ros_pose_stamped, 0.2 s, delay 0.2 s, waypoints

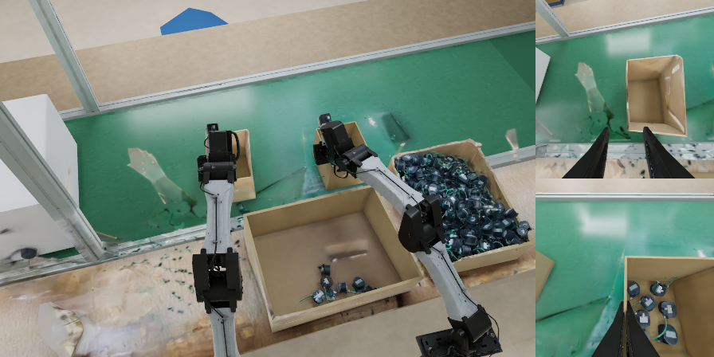R 638 -98 122, 74 4 -67, 5 -100 0, 3. L 572 255 218, 68 11 -73, 2 -99 -13, 45. Camera -154 251 1205, 54 -12 -83, -21 -98 0
right_pose: {position: {x: 0.6381, y: -0.0976, z: 0.1220}, orientation: {x: -0.913, y: -0.024, z: -0.406, w: 0.012}}
right_gripper: {position: 0.0032}
left_pose: {position: {x: 0.5723, y: 0.2547, z: 0.2182}, orientation: {x: -0.929, y: 0.014, z: -0.363, w: 0.064}}
left_gripper: {position: 0.0450}

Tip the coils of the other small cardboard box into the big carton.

right_pose: {position: {x: 0.6449, y: -0.0978, z: 0.1618}, orientation: {x: -0.895, y: -0.021, z: -0.445, w: 0.008}}
right_gripper: {position: 0.0000}
left_pose: {position: {x: 0.5724, y: 0.2554, z: 0.2179}, orientation: {x: -0.930, y: 0.015, z: -0.363, w: 0.063}}
left_gripper: {position: 0.0448}
